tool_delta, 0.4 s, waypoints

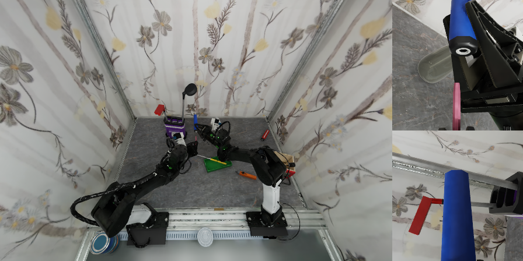R 11 656 564, -75 -9 66, 9 97 23, 24. L 2 678 456, 49 26 83, 66 -74 -15, 14. Camera 897, 1 78 63, 100 -1 0

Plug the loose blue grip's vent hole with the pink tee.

R499497500503500499476 L502504500499500500486
